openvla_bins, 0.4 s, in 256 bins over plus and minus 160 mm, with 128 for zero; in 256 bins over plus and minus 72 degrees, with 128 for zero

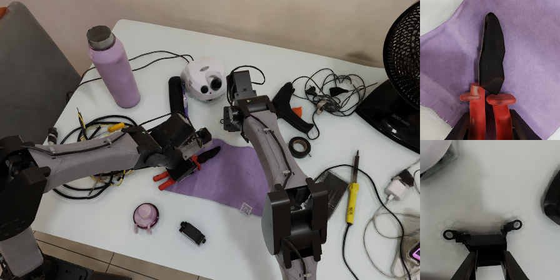R 93 -56 845, 6 2 100, 100 0 -6, 33. L -63 72 809, 34 26 90, 56 71 -42, 46. Camera 772, 0 -46 -89

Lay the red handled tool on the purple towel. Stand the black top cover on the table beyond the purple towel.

128 128 128 129 128 128 149 128 128 128 128 128 128 184
